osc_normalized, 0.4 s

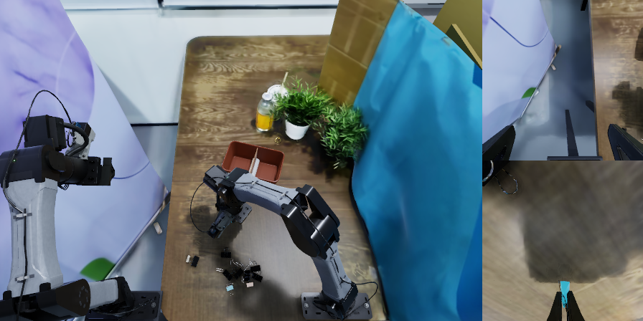R 269 -6 34, 1 2 -100, 59 81 2, 7. L 274 352 312, 46 0 -89, 0 -100 0, 92. Camera -111 -20 965, 55 -1 -84, 0 -100 1

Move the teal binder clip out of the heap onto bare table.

[-0.001, 0.000, -0.005, -0.003, -0.004, -0.005, 0.59, 0.000, 0.000, 0.000, 0.000, 0.000, 0.000, -1.00]
